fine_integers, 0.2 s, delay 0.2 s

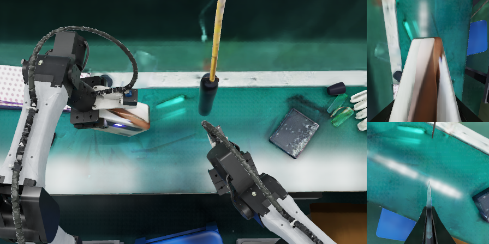R 221 -114 67, 45 14 -88, 41 -91 7, 10. L 329 167 149, -2 -28 -96, -100 0 2, 66. Camera 60 -12 1054, 26 0 -97, -1 -100 0
22104,-11389,6713,-29413,-6621,-7443,1037,32891,16654,14886,20602,-20625,2687,6567

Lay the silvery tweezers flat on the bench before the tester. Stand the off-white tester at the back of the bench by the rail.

23885,-5055,8154,-29470,-3924,-8382,740,36158,13431,13158,18429,-19041,6255,2536
